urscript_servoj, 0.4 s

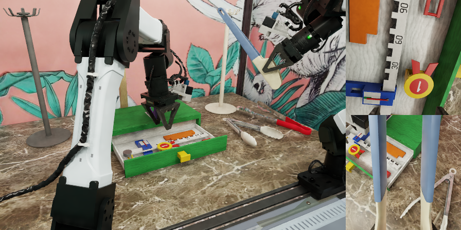R joints -13 54 61 -67 -37 -38, 226 -248 259, 52 49 -70, 61 -79 -10, 39. L joints -38 117 101 -73 6 39, 303 47 108, -6 -10 -99, -97 -23 8, 53. Camera -320 291 410, 84 -37 -38, -40 -91 0
servoj([-0.2236, 0.9454, 1.0718, -1.1634, -0.6425, -0.6644]) # right
rq_move(147) # right
servoj([-0.6603, 2.0378, 1.7560, -1.2664, 0.0981, 0.6829]) # left
rq_move(111) # left

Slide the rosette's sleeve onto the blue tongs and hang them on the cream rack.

servoj([-0.2236, 0.9454, 1.0716, -1.1611, -0.6425, -0.6644]) # right
rq_move(255) # right
servoj([-0.6841, 2.0872, 1.8300, -1.4052, 0.0714, 0.8458]) # left
rq_move(110) # left
